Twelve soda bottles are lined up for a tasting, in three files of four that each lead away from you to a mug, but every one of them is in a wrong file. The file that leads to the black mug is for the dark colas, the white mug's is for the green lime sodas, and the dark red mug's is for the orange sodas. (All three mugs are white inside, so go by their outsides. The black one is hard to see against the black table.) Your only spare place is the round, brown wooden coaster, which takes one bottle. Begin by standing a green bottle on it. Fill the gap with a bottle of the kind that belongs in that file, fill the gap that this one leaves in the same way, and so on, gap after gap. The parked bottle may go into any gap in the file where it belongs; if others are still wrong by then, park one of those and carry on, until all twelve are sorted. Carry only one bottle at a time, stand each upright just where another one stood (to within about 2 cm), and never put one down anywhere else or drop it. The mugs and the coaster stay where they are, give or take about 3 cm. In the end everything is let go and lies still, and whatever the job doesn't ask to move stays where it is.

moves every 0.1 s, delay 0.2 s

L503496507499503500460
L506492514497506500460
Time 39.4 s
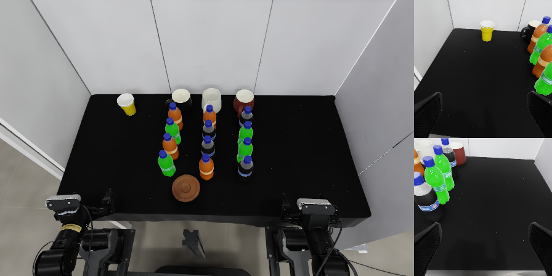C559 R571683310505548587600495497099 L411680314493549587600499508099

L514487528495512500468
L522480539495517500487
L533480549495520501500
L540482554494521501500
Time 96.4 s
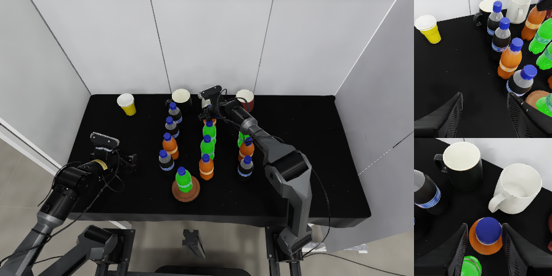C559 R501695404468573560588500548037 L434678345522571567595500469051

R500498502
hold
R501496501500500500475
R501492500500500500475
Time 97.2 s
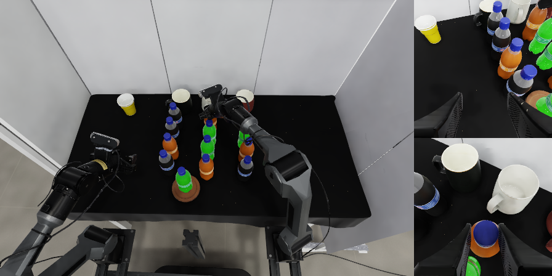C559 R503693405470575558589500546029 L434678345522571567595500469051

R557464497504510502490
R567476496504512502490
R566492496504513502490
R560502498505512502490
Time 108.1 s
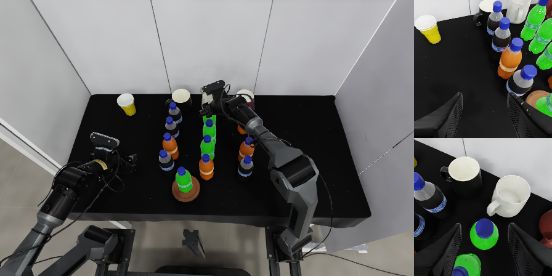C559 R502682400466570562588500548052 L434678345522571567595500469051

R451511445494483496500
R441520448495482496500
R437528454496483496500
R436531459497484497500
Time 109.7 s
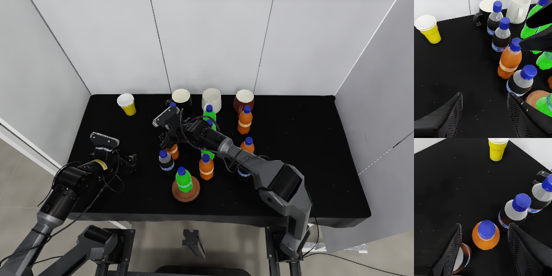C559 R463684369446571545564500577052 L434678345522571567595500469051

R502504499
R502503500
hold
hold
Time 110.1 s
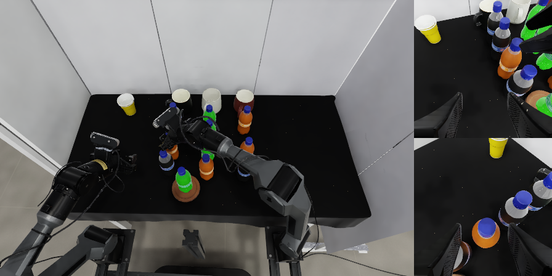C559 R463685369446572544564500577052 L434678345522571567595500469051

hold
hold
R497511504
R493522507
R491526509
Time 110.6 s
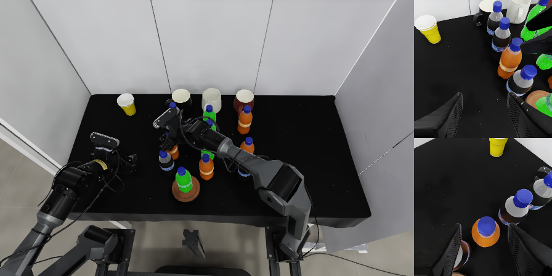C559 R463686369447572544564500577052 L434678345522571567595500469051

R491524509
R493512507501501501484
R495502504501500501484
R497497503501500502492
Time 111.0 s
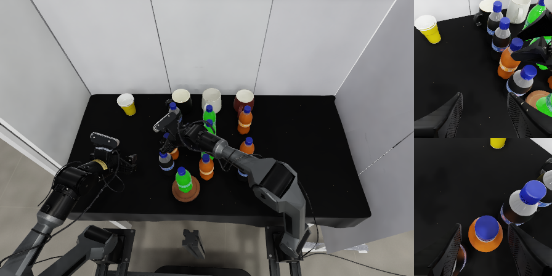C559 R461696371448574543564500577045 L434678345522571567595500469051

R497495502
R497494503
R497494502
R498495502
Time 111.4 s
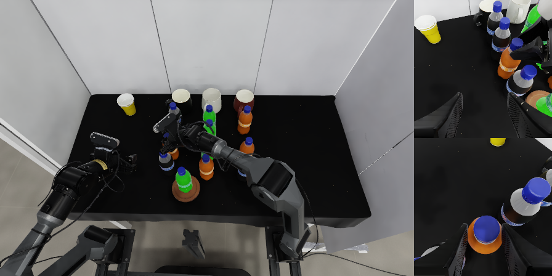C559 R461696371448574543564500577037 L434678345522571567595500469051

R498496502
R499493501501500501476
R500490500500500500476
R505473501501501501484
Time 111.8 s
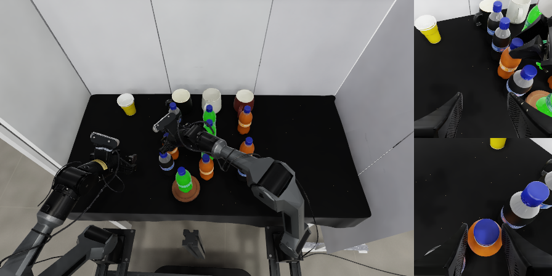C559 R461695372447573544564500577030 L434678345522571567595500469051

R509454501502502502484
R518435503503503504484
R525418505505505505490
R532410506506506506490
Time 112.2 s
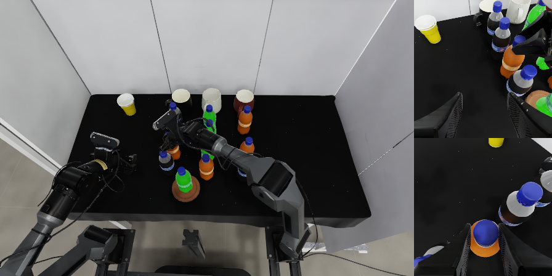C559 R463690372450575543565500576029 L434678345522571567595500469051

R536409505506506506490
R542414504505507506490
R547419503505508505490
R558431503505510504490
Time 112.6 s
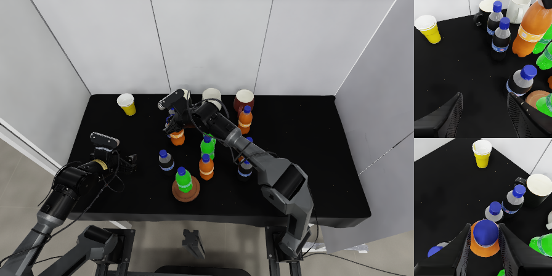C559 R473664375449570550570500571029 L434678345522571567595500469051

R567442502504512503490
R575461502503514502490
R579476502501516501490
R578498503500517500490
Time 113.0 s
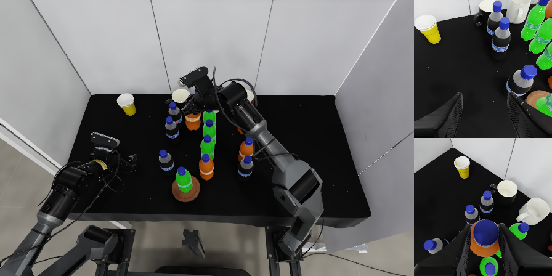C559 R493646378455568558579501561029 L434678345522571567595500469051

R575515505499517499490
R565534507499516499490
R556544511501515500490
R543555512502512501490
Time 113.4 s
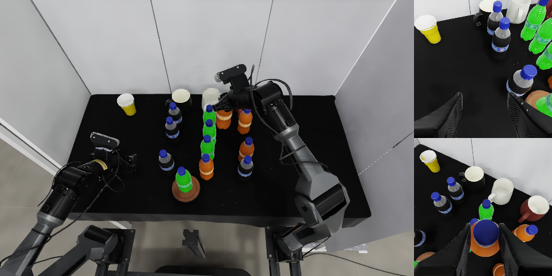C559 R519653379469572562590501544029 L434678345522571567595500469051

R534561514503510501490
R525561513504508501490
R520557512505507501490
R514542511505505501490
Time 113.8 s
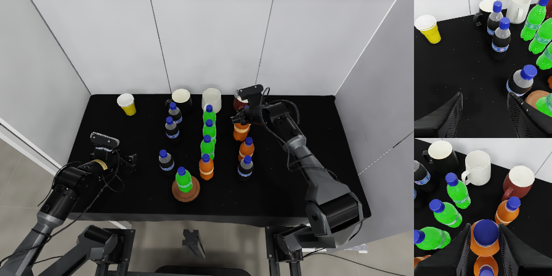C559 R533678382478576562594501533029 L434678345522571567595500469051

R510530510505503501490
R504512509505502501490
R501499507505501501490
R500492505505500501490
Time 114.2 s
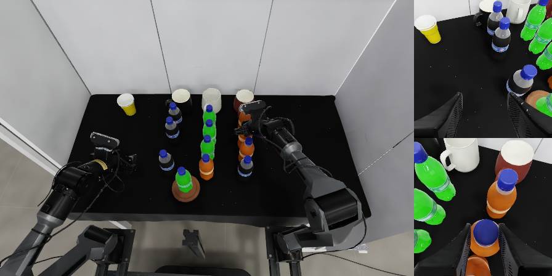C559 R537693383481575563596501528029 L434678345522571567595500469051

R500491504505500501490
R500492504504500501490
R499492503504500501490
R500492502503500500490
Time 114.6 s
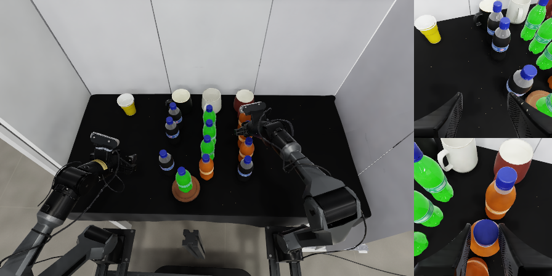C559 R537693384481574564596501528029 L434678345522571567595500469051

R500493502
R500495501
R499496500
R499496500
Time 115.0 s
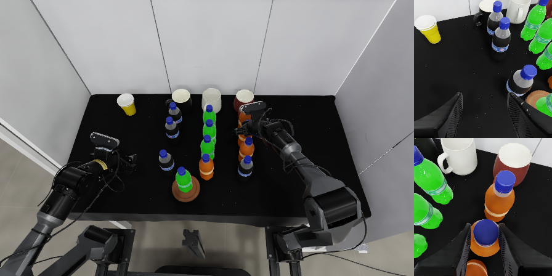C559 R537692384481573565596500528029 L434678345522571567595500469051

R499497501
hold
hold
hold
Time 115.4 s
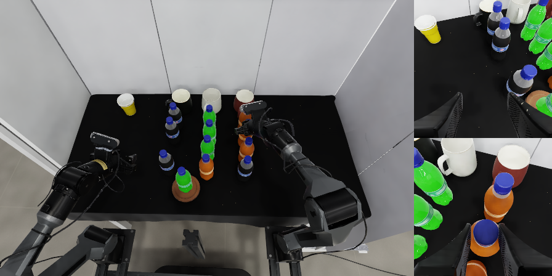C559 R537691385481573566596500528029 L434678345522571567595500469051

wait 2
R500512498
R501523497
R501524497
R500521497
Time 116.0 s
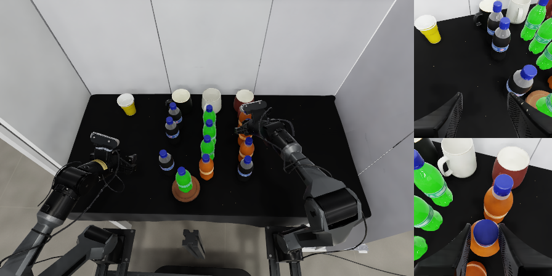C559 R537693384481572567596500528029 L434678345522571567595500469051

R500513499499499500524
R500510499498500500524
R502497492496500499517
R505486484494500499500
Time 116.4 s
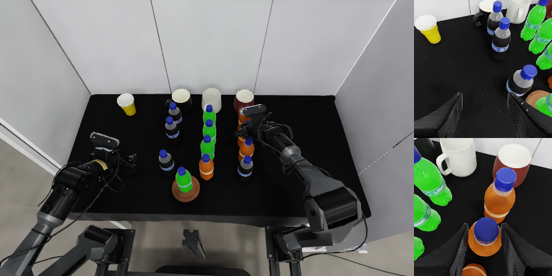C559 R537694385480570569596500528050 L434678345522571567595500469051

R503480467493498498500
R499482452493496498500
R494491438493492498500
R491499429493490498500
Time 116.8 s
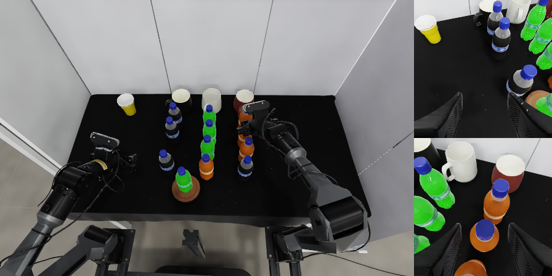C559 R538683379479569570596500529052 L434678345522571567595500469051

R492512425492488498500
R494519426492488497500
R499527438493490497500
R503532450493493497500
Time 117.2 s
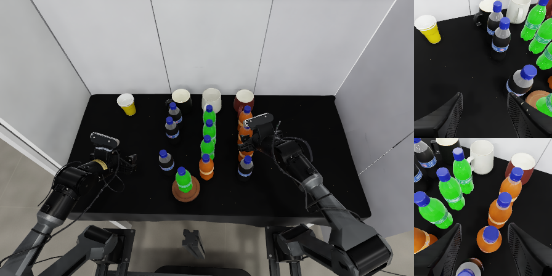C559 R534678357470568567591500540052 L434678345522571567595500469051

R504529469493496497500
R503524482493498497500
R502519490494500497500
R502518492494500497500
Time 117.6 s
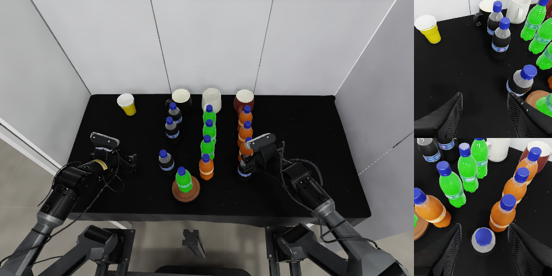C559 R535681346467568565589500546052 L434678345522571567595500469051

R502518493494500497500
R503518493494500497500
R502515494495500497500
R501510496496500498500
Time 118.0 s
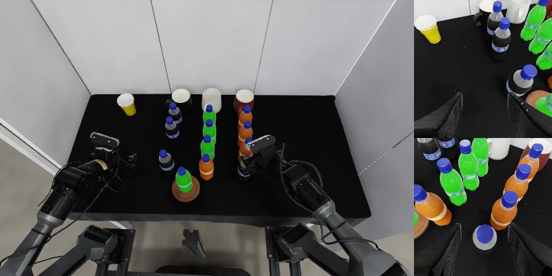C559 R535683345467570564589500546052 L434678345522571567595500469051

R500505499
R500502500
hold
hold
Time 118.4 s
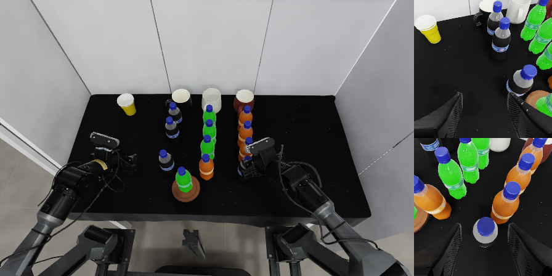C559 R535685344468572562589500546052 L434678345522571567595500469051

R498511505
R496523509
R494527511
R494525512
R496513510502500501484
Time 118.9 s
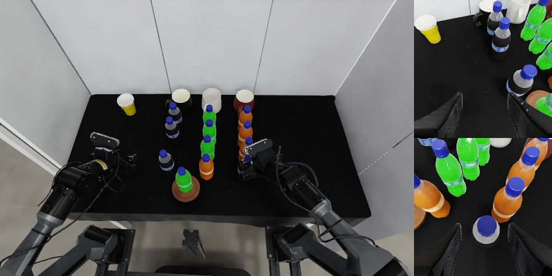C559 R534691345468573560589500546052 L434678345522571567595500469051

R499504507502500501484
R500500505501500500492
R500498504
R499498503
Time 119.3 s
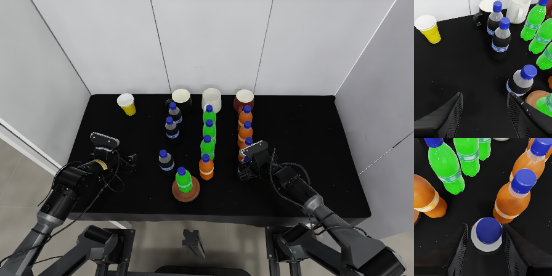C559 R534695347469574560589500546037 L434678345522571567595500469051

R499498503
R499497503
R500498502
R500495501501500501476
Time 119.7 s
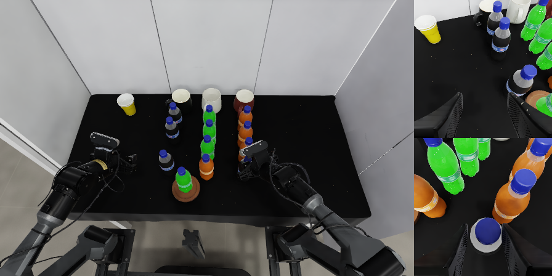C559 R533696347469574560589500546037 L434678345522571567595500469051

R499493501501500501476
R495479503501499501484
R491464505502498502484
R484442508504496502484
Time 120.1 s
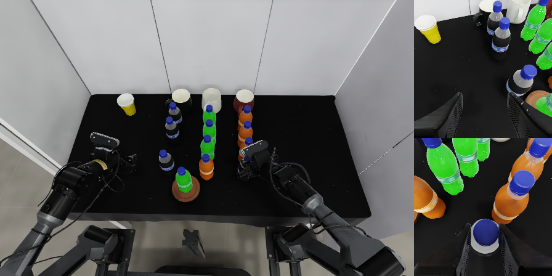C559 R534695347469574560589500546029 L434678345522571567595500469051

R478428510505495503490
R472421510504494503490
R470419509504493503490
R464422509504491503490
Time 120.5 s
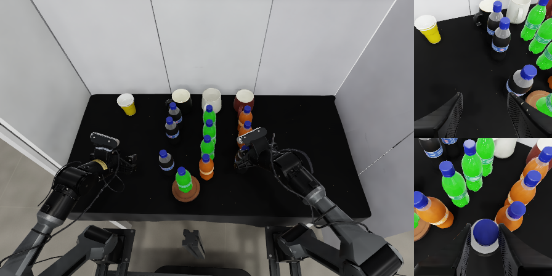C559 R528676352466572560587500550029 L434678345522571567595500469051

R460424509504490503490
R449435509503489503490
R442444510503488503490
R435462510503487503490
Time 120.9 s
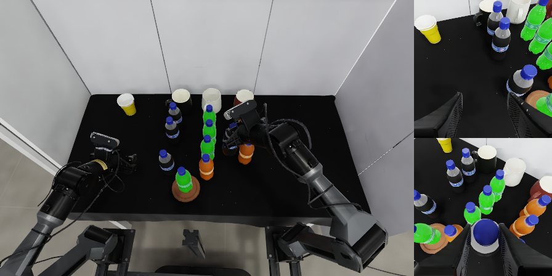C559 R514652357459570558581500558029 L434678345522571567595500469051

R432476510502487502490
R431496510501488502490
R432510511501490501490
R439528512501492501490
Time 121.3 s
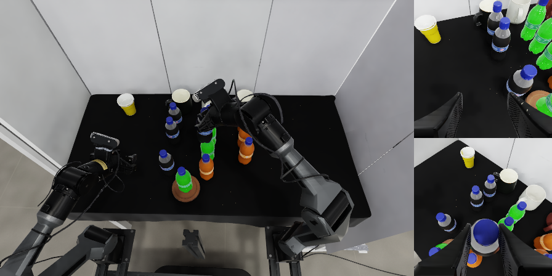C559 R491646362451570552572500569029 L434678345522571567595500469051

R445537514501493502490
R453547515502495503490
R458555515502496503490
R463556513502497503490
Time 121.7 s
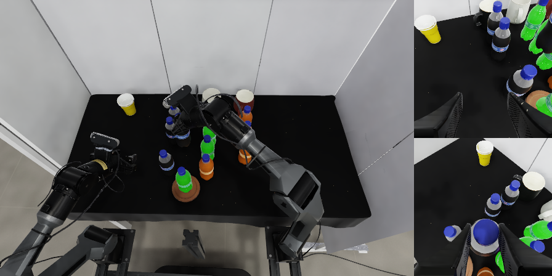C559 R473663368449573545567500574029 L434678345522571567595500469051

R467553511502498503490
R475538508503498504490
R480525506504498504490
R487505503504499505490
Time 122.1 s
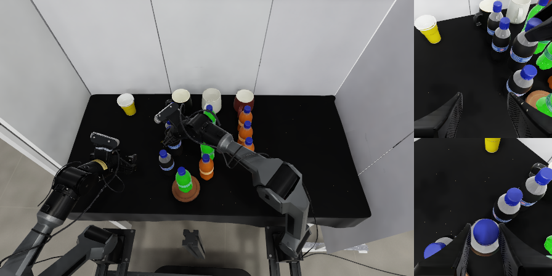C559 R464689371451576542565500576029 L434678345522571567595500469051

R491490501504500505490
R493482499504500505490
R494480499504499505490
R495481499504499505490
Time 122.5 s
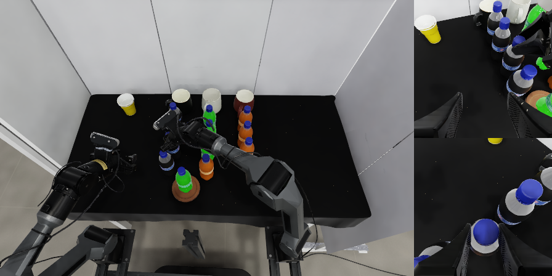C559 R462695372450576542565500576029 L434678345522571567595500469051

R495481499504499505490
R496483499503500504490
R497486498502500503490
R499492499
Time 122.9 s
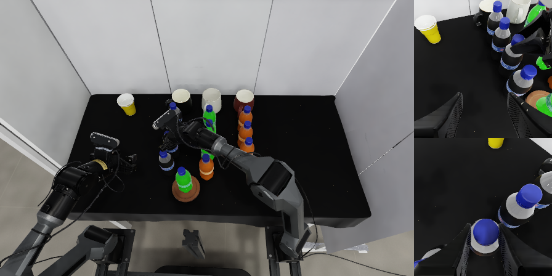C559 R461693372448574543564500577029 L434678345522571567595500469051

R500495501
R500497501
hold
hold
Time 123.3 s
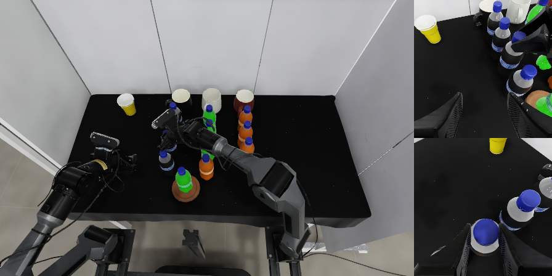C559 R461691372447573544564500577029 L434678345522571567595500469051

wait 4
R501513500
R502525499
R503527498
R503525498
R502515499499500498524
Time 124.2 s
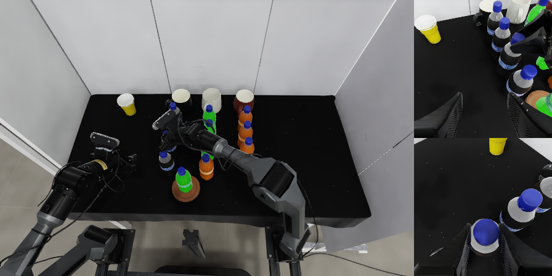C559 R461695372446572545564500577029 L434678345522571567595500469051

R502510499499500498524
R503501499495500493517
R504495499490500489500
R515497491489500487500
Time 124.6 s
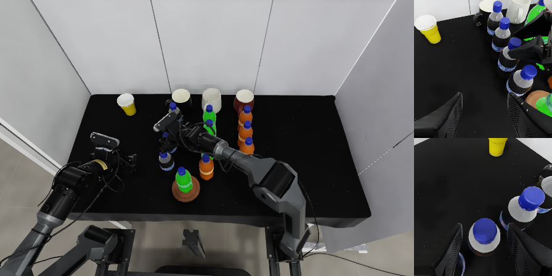C559 R460692373445569546564500577051 L434678345522571567595500469051

R526507481489500487500
R540517471491501489500
R551516465493501492500
R560516461495502495500
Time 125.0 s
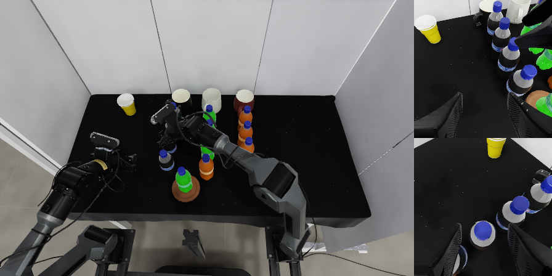C559 R465684369449574543565500576052 L434678345522571567595500469051

R563514462497503498500
R561516463499503500500
R559518464499503500500
R549519468499503500500
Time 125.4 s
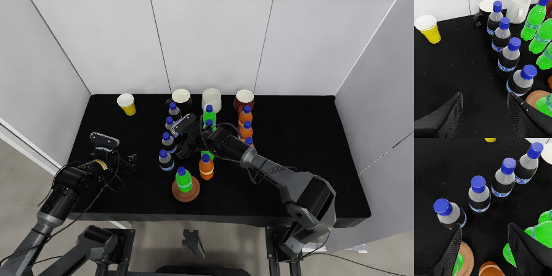C559 R484681357449573545566500575052 L434678345522571567595500469051

R540520473499503499500
R525519483497502498500
R514520492496501496500
R507520496496500495500
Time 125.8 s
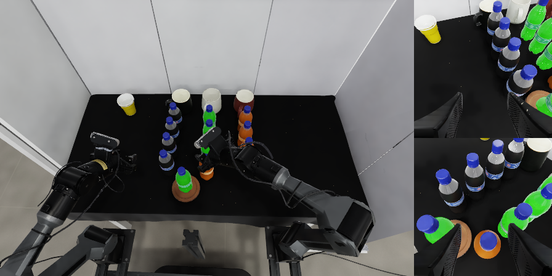C559 R497681348447569549568500573052 L434678345522571567595500469051

R506521497495500495500
R506521497495500495500
R505521497495500495500
R504518497496500496500
